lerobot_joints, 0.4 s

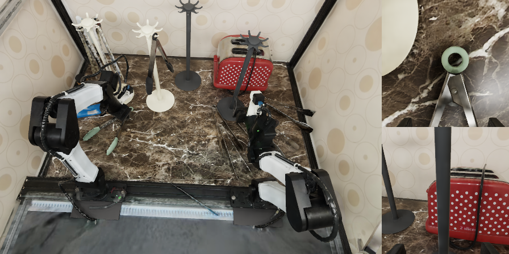R joints 10 64 12 52 1 -1, 341 -246 200, 99 16 0, 16 -99 0, 68. L joints -3 100 62 -40 1 26, 344 285 39, 20 -3 -98, -47 -88 -7, 68. Camera -158 -40 862, 48 0 -88, 4 -100 2
{"right_j1.pos": 10.2, "right_j2.pos": 64.3, "right_j3.pos": 12.2, "right_j4.pos": 52.3, "right_j5.pos": 0.8, "right_j6.pos": -0.6, "right_grip.pos": 75, "left_j1.pos": -3.1, "left_j2.pos": 99.5, "left_j3.pos": 62.0, "left_j4.pos": -40.3, "left_j5.pos": 0.8, "left_j6.pos": 25.6, "left_grip.pos": 74}

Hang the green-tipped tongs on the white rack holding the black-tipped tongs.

{"right_j1.pos": 10.2, "right_j2.pos": 64.3, "right_j3.pos": 12.2, "right_j4.pos": 52.3, "right_j5.pos": 0.8, "right_j6.pos": -0.6, "right_grip.pos": 75, "left_j1.pos": -3.2, "left_j2.pos": 102.1, "left_j3.pos": 59.9, "left_j4.pos": -37.1, "left_j5.pos": 0.7, "left_j6.pos": 25.0, "left_grip.pos": 73}
